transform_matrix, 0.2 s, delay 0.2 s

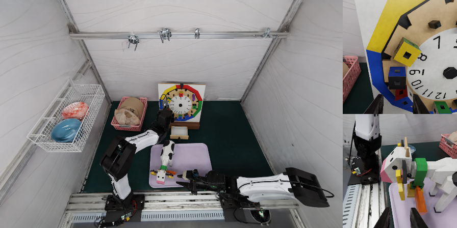R 70 21 145, 21 94 -27, 98 -22 2, 27. L 475 84 210, 97 -6 -24, -6 -100 2, 34. Camera -121 64 881, 64 -1 -77, -2 -100 0
right matrix: 0.041 0.976 0.213 0.070 0.272 -0.216 0.938 0.021 0.961 0.020 -0.274 0.145; gripper: 0.027
left matrix: 0.239 -0.060 0.969 0.475 0.002 -0.998 -0.062 0.084 0.971 0.017 -0.239 0.210; gripper: 0.034

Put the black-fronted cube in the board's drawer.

right matrix: 0.041 0.976 0.214 0.070 0.274 -0.217 0.937 0.021 0.961 0.020 -0.277 0.145; gripper: 0.028
left matrix: 0.241 -0.057 0.969 0.487 0.004 -0.998 -0.060 0.083 0.971 0.019 -0.240 0.206; gripper: 0.035
